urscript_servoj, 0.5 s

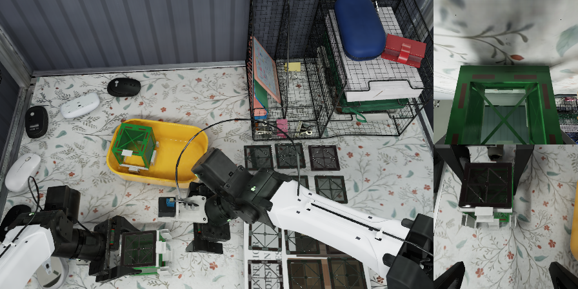R joints 50 100 74 -35 -24 -36, 220 66 122, -4 60 -80, 100 4 -2, 88. L joints 2 78 37 -51 44 -87, 186 188 61, 0 -72 -70, 100 0 -1, 77. Camera -5 11 864, 49 -1 -87, -5 -100 -1
servoj([0.8679, 1.7443, 1.2963, -0.6143, -0.4150, -0.6270]) # right
rq_move(3) # right
servoj([0.0340, 1.3690, 0.6416, -0.8879, 0.7727, -1.5163]) # left
rq_move(35) # left

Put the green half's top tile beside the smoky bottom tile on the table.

servoj([1.0548, 1.8944, 1.5953, -0.6820, -0.2829, -0.4420]) # right
rq_move(1) # right
servoj([0.0361, 1.3700, 0.6407, -0.8964, 0.7192, -1.5056]) # left
rq_move(154) # left
